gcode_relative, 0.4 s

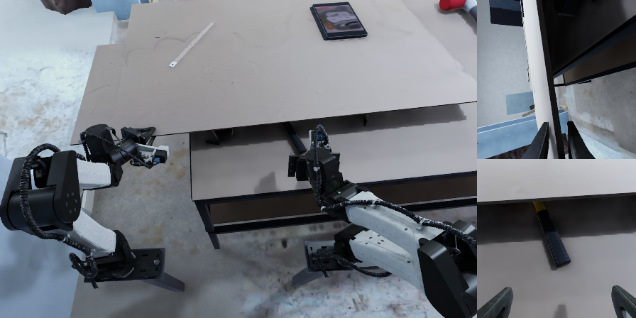R 276 -230 89, 83 0 -55, 0 -100 1, 94. L 378 244 92, 77 -51 -38, -37 12 -92, 18. Camera -129 -13 844, 47 -1 -88, -4 -100 -1

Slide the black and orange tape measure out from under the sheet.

T2 G91 G1 X1.2 Y1.4 Z13.5 A-0.3 B5.9 C0.7 S0.0
